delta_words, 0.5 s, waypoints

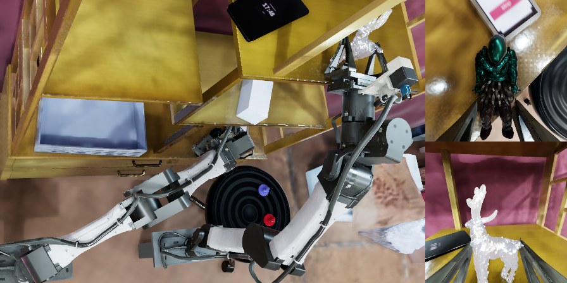R 591 546 401, -3 -22 98, 100 1 3, 71. L 604 1201 357, 28 89 35, 77 1 -64, 58. Camera 1217, 44 85 28, 89 -46 0

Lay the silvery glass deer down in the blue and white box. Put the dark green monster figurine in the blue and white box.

R up 11 near 14 tipaway 0 close 21 L up 22 near 2 tipright 1 close 20
